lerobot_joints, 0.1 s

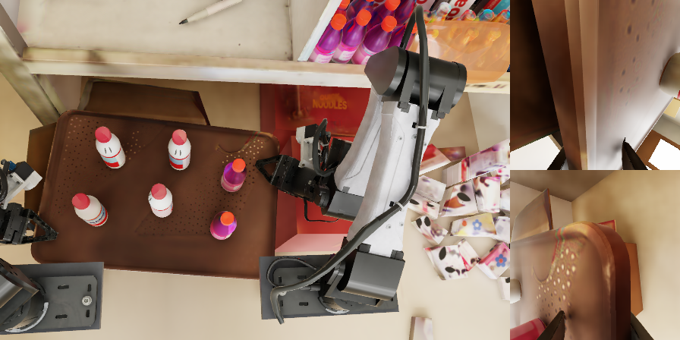R joints -13 155 23 68 -42 14, 252 -170 327, 48 59 -66, -8 -71 -70, 46. L joints 45 149 48 -30 23 62, 122 261 325, -15 -70 -70, -8 -69 72, 38. Camera -4 12 1184, 28 -17 -95, -5 -99 16
{"right_j1.pos": -13.0, "right_j2.pos": 154.7, "right_j3.pos": 23.3, "right_j4.pos": 67.5, "right_j5.pos": -42.3, "right_j6.pos": 14.0, "right_grip.pos": 50, "left_j1.pos": 45.1, "left_j2.pos": 148.7, "left_j3.pos": 47.8, "left_j4.pos": -30.4, "left_j5.pos": 23.3, "left_j6.pos": 62.3, "left_grip.pos": 42}

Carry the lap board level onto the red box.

{"right_j1.pos": -11.9, "right_j2.pos": 150.1, "right_j3.pos": 20.4, "right_j4.pos": 66.7, "right_j5.pos": -40.5, "right_j6.pos": 14.4, "right_grip.pos": 35, "left_j1.pos": 44.2, "left_j2.pos": 145.1, "left_j3.pos": 45.8, "left_j4.pos": -31.7, "left_j5.pos": 23.9, "left_j6.pos": 61.6, "left_grip.pos": 30}
